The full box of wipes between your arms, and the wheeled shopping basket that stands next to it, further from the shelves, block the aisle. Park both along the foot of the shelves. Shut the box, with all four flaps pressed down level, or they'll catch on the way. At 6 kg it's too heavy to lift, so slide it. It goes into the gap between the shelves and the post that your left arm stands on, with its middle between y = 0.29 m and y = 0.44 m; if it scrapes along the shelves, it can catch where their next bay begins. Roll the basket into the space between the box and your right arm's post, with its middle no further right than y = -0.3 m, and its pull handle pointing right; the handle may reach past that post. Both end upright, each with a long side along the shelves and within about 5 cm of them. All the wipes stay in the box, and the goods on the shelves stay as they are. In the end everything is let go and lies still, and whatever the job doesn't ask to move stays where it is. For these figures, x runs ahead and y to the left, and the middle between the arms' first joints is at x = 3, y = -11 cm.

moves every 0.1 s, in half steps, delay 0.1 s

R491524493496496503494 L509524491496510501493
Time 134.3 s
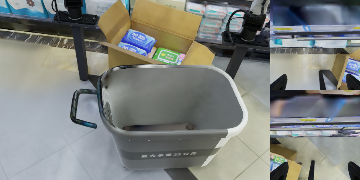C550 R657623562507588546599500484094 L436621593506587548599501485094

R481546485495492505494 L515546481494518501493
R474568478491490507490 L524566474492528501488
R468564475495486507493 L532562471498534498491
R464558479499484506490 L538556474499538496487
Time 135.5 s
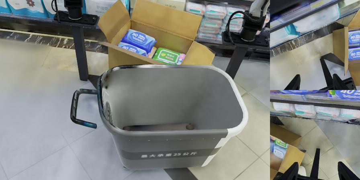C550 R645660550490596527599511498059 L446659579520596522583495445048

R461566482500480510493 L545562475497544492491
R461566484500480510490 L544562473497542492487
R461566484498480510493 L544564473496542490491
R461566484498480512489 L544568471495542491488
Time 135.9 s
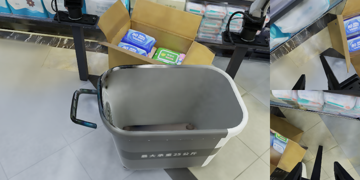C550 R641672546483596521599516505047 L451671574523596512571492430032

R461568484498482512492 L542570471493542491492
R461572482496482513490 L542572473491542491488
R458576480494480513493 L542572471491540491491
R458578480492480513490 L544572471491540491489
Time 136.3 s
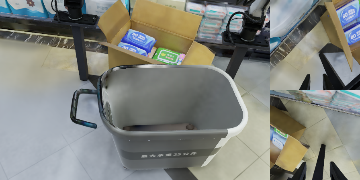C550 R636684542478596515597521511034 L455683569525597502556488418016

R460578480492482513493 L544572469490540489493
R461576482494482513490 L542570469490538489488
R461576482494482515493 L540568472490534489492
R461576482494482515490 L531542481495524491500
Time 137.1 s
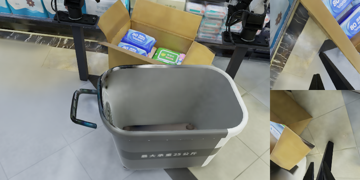C550 R626711534467594499592532522010 L461698565524597492536484408000

R463576485492480515500 L514496484493504491500
R465578485490478516500 L510498484493504493500
R466578487486476516500 L506498485493502495500
R469578493485472519496 L502500488494502499500
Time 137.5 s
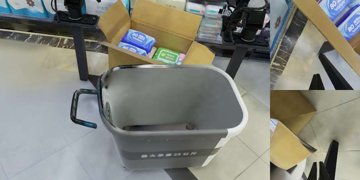C550 R622724529463592485588539526005 L463698564528596491533482407000

R472574504485470519500 L500500488
R477548508492476515500 L498502488
R479540497488476516500 L497500492
R479536485484476515500 L497500496
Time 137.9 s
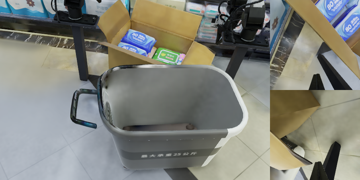C550 R620735532461589476583545534000 L463698563528595489532480407000

R480542477478476516500 L498500498
R481526469478482514500
R484516464478484512500
R484510460476486512500
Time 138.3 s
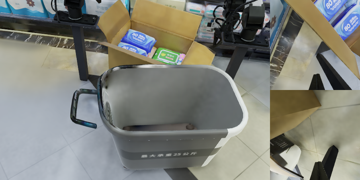C550 R619743534461587471578548540000 L463698563528595488532479408000

R485508456473486510500
R486504452471488511500
R486500450471490511500
R486500450471490511500
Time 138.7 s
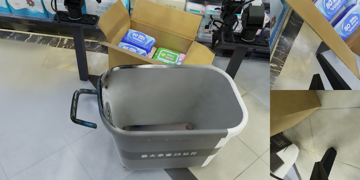C550 R618747535462586467575550543000 L463698563528595488532479408000

R486498448471490511500
R486494448471490509500
R488488447473494508500
R490484449475496508500
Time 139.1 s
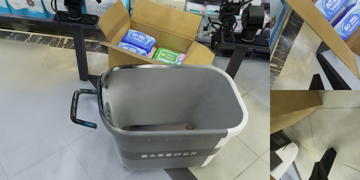C550 R618750534462585463573552545000 L463698563528595488532479408000

R490482449475498506500
R490482449475498506500
R490482449475498506500
R490482451475498506500
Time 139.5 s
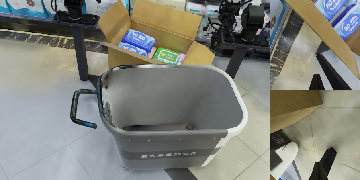C550 R618750534462584462572553545000 L463698563528595488532479408000

R493482455477498506500
R494484464483498505500
R498486474486500502500
R499490482490500502500
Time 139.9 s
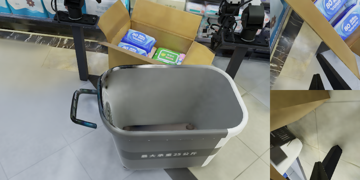C550 R617748529460580456570558541000 L463698563528595488532479408000

R500494488
R501498496
hold
hold
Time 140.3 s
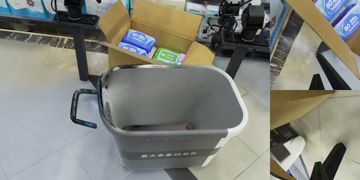C550 R616747528460579453570559539000 L463698563528595488533479408000

hold
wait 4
R483508484494492503500 L506526497
R466516467489484508500 L511552494498504500500
R449522447482478513500 L522574488
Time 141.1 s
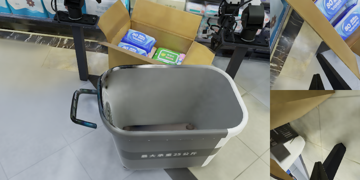C550 R615749527461577451568561540000 L463700563527595487532479408000

R442520436478476516500 L527586482500506498500
R456490452488490528500 L546574481505506495500
R473460470498506539500 L562560484509504493500
R487434480503520546500 L578536482514510488500
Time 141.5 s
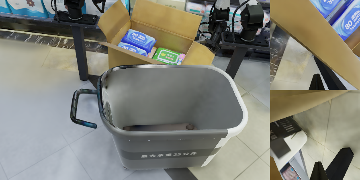C550 R608752521459571442557569545000 L469712557524595482527476407000

R493418479508524549500 L584520479514516486500
R491412481514518550500 L585506473514522484500
R487412492524512551500 L586502468512528484500
R481418509536506549500 L584504465510530484500
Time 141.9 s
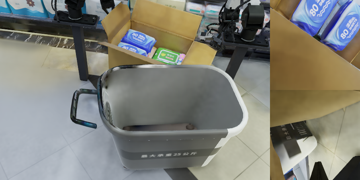C550 R609742516438560450545580540000 L481714552526595485511481402000

R480420515542500546500 L586508464510530486500
R478422512545494544500 L589512472512530486500
R477424508545492540500 L593514475514530484500
R472422504546490535500 L592524480516528483500
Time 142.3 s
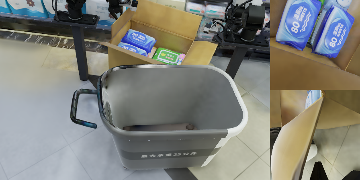C550 R606733519427556462528577558000 L493716544525595482491483402000

R468422501548488533500 L588532482518528483500
R456422505548486525500 L585544485520528483500
R445426511553484516500 L579550490521528481500
R432436521553482500500 L563550500517518481500
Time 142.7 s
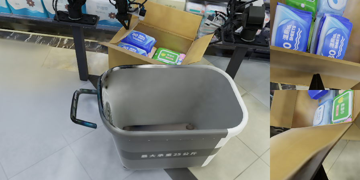C550 R601721517423555466514566574000 L502724539523596483475489404000

R425446538553488490500 L548544509515512481500
R419462553545502479500 L537530515511506482500
R416476560540514473500 L533522515509506482500
R415494564535528466500 L528516512508506485500
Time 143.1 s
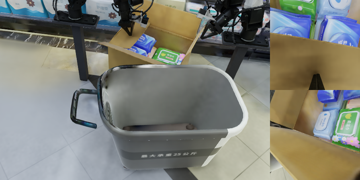C550 R590714516433568469506547588000 L505731539525596485472492404000

R412504572535540464500 L524516510508504487500
R409510579535550464500 L520514509506504489500
R405508590536556468500 L517514507506504489500
R405508594537554476500 L516480500509506493500
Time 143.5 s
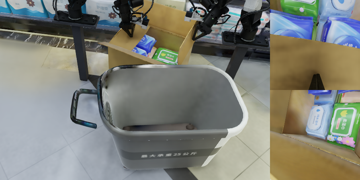C550 R579717517451585480522535591000 L506733539526595486471494404000

R413512590536548482500 L515450492513506494500
R425514580532540487500 L514426486515506494500
R425522574532532487500 L507418467516504496500
R424532571532526485500 L486434452515502504500
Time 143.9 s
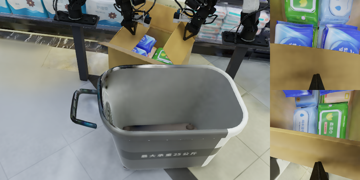C550 R571722523463593494538521590000 L511723537532594491467502406000

R440536558528520486500 L467462430512500512500
R461534547525518490500 L458476426512498514500
R476522540520516497500 L463478429514494512500
R479516536517514503500 L467476432513492508500
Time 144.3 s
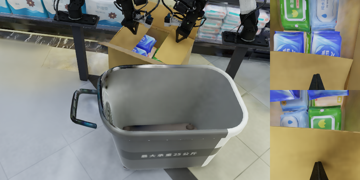C550 R566730526473596501542511590000 L509718523526596495461506408000

R473508535515512508500 L474474435515490506500
R469504533516510512500 L478472439515490504500
R467508534516510512500 L484468438515490504500
R468512531516510512500 L496464438514490500500
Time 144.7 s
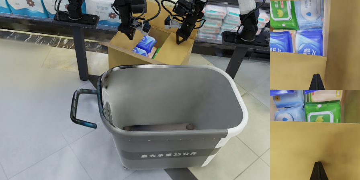C550 R567732526475597501543511589000 L504715510521598500458509410000

R473482533516510510500 L499464443514488498500
R479452534513510508500 L496466450514488498500
R483430533513510508500 L494472462512488498500
R490410542513508508500 L493472457514490500500
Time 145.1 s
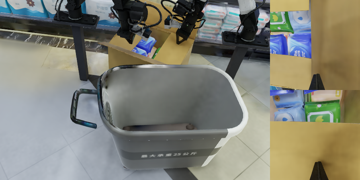C550 R568730526477597500544510589000 L504710498520598505458513410000

R493398548511508508500 L492472449514492502500
R513406557509506505500 L488478437518494501500
R525416559507504503500 L482490436521494505500
R530420560506500501500 L471508444525494506500
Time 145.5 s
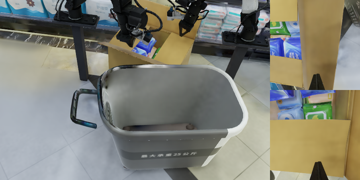C550 R571718531478598501547509588000 L504706484520597509457517411000

R529422556505498503500 L470518448529494506500
R525420557505496503500 L471532458531492503500
R527418557505494505500 L474542462531490501500
R527420557505494505500 L484556488526486496500
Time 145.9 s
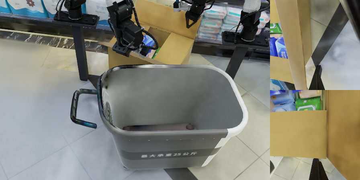C550 R579710538482598498548510587000 L500711472517597520455525414000

R529420558505494503500 L493566509519484491500
R530430564505492503500 L500548524513488490500
R529436570505492503500 L507526517506492489500
R517452554507492505500 L501518522507496495500
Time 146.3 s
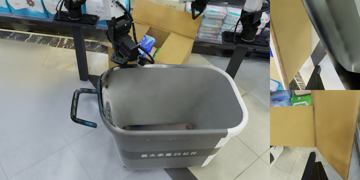C550 R586702545484599495548512587000 L499717470518595525460531414000

R509466555507492503500 L498516525508496497500
R504478552506492501500 L498516525508498497500
R503484560507494503500 L495514523508498499500
R504490554507496503500 L493514523508498501500
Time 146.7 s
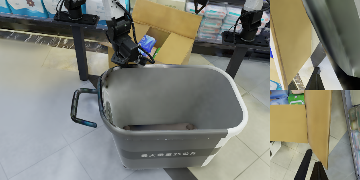C550 R589699552486599493545513588000 L500717470520594526461532413000

R503492546507496503500 L491512520509498503500
R499490543509496503500 L489510518507500505500
R497490543509498503500 L488510516507500505500
R497490545510498502500 L488510516507500505500
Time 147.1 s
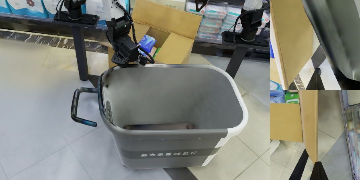C550 R590699555487599491543514589000 L500718471521594526462533413000

R499492545509500503500 L488510516507500505500
R499492545510500502500 L488510516507500505500
R501492544510500502500 L488510516507500505500
R498490539510500502500 L488510516507500505500
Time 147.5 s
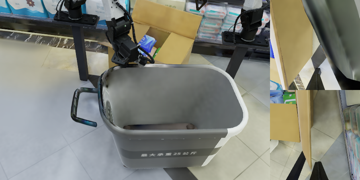C550 R591700558487599491542514590000 L500718471521594526462533413000

R497490533510500502500 L488510516507500505500
R496490529510502502500 L486510516507500505500
R496492527510502502500 L488510516507500505500
R494492529510502502500 L488510516507500505500
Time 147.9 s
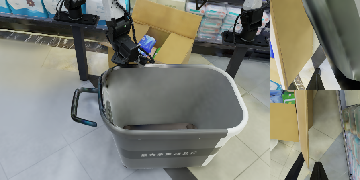C550 R591700558487599490542514590000 L500718471521594526462533413000

R494492529510502502500 L488510516507500505500
R494492527510502502500 L486510516507500505500
R497496521509502503500 L488510516507500505500
R499498516508502501500 L488510516507500505500
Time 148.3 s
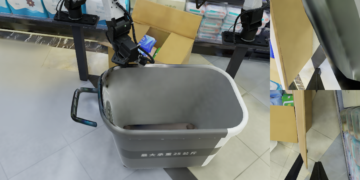C550 R591699560487599492542513590000 L500718471521594526462533413000

R496498515508502501500 L488510516507500505500
R496498513506500501500 L488510516507500505500
R495498509 L488510516507500505500
R497498507 L488510516507500505500
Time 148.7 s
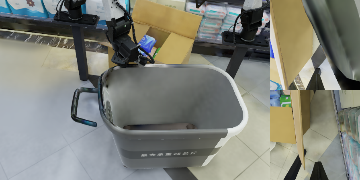C550 R591699561487599494542511590000 L500718471521594526462533413000

R499498504 L488510516507500505500
L488510516507500505500
L488510516507500505500
L488510516507500505500
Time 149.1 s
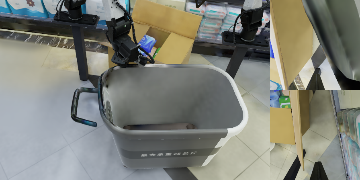C550 R591699562486599495542511590000 L500718471521594526462533413000

R500522498 L473504535509488503500
R499548496 L458496553508478501500
R500572484496500503500 L451512574512468498500
R501592465492500501500 L447524587514464498500
R492582438488500504500 L462520597514464500500
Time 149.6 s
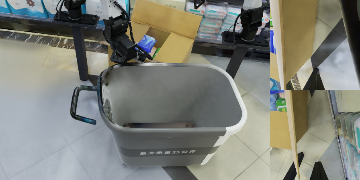C550 R591706562486599496542510590000 L497718476523593529474535410000

R500500500500500500500 L500500500500500500500
R500500500500500500500 L500500500500500500500
R499494506 L526486458491506493500
R508508485 L521486464491506493500
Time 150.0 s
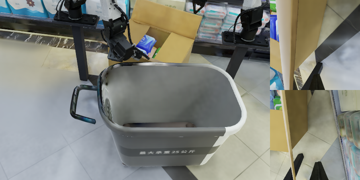C550 R590708563485599497542509590000 L493721483517592536477539411000

R509508480493500497500 L518486471493506495500
R509508480493500497500 L520486471491506495500
R509508480493500497500 L520486471491506495500
R509526464490500498500 L523476478498504490500
R508542448488498498500 L526466488508502487500
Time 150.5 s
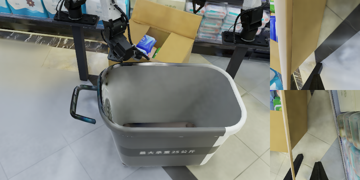C550 R590708562485599497542509590000 L494721482518592535476539411000

R499542429474496500500 L528454508513494482500
R486534423460496502500 L523448533517488481500
R468518414463496508500 L527446559513474478500
R459502403467496509500 L535444571504464473500
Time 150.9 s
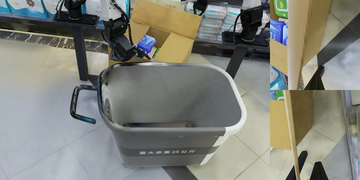C550 R590714554486598486541519589000 L497717484524588541481546413000

R454492398476498512500 L543446580492454473500
R458494387475502510500 L544454586486452474500
R457496393481506511500 L547468580482452474500
R450494411490508512500 L548478572478452473500
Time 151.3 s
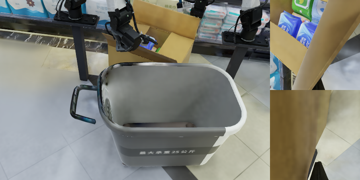C550 R585716540486596475537529588000 L502712497521587544506543410000

R447500419494508513500 L552490563475452471500
R445506421496508511500 L554496558473452472500
R448518425502512514500 L557506554469454472500
R448524429506514515500 L557512552468454475500
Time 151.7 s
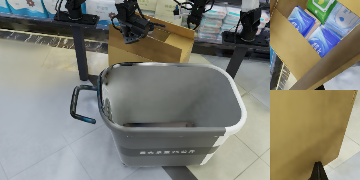C550 R579719527484595474536530589000 L507714510518589542533535412000

R452534441513518518500 L558522548468454475500
R451540455520520523500 L557532544468454477500
R456542480517518520500 L552550536471458480500
R467542497513516516500 L549560531471462484500
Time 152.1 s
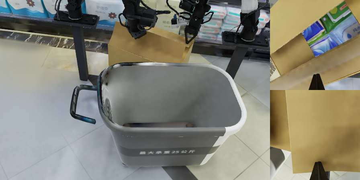C550 R576725516479596480537526589000 L513719521515592536556522420000

R475538510508514511500 L545554513477474485500
R487530506505510507500 L546542497481484483500
R492526503503506504500 L543528487485492482500
R498524498 L538520486487494484500
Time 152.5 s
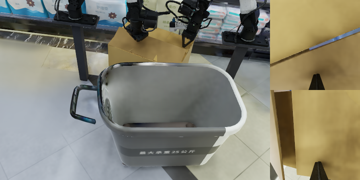C550 R573730518474595484540525588000 L514728524512594532564517425000

R499524496 L536514486490496485500
R499522496 L532514487490496487500
R508500497 L531512489492498487500
R514478500 L531510489492498489500
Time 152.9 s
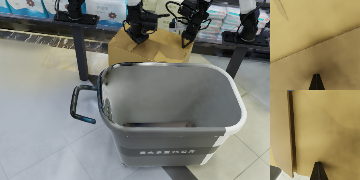C550 R573731518474595484540525588000 L515732524513594531565516425000

R536470498 L531482479492498489500
R556460495502504500500 L533454466492496489500
R574470495504504499500 L538442446488490490500
R583486489506502497500 L539436427486486490500
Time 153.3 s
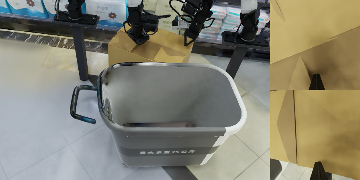C550 R578727519472595487543525587000 L517730522514594531566515426000

R583510489505500495500 L539446413482480491500
R572522497510498498500 L530462408479472495500
R536540509513498504500 L522474409477468497500
R514558512513496506500 L516484408478466499500
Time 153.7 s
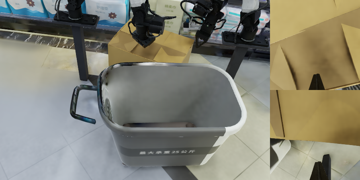C550 R592730516476596488546522586000 L524724508517595526572506431000

R498574514513496504500 L508496410479466505500
R491574520513498508500 L502502411479466507500
R476566526514500510500 L505510416479466507500
R463562534516498514500 L508518420481466505500
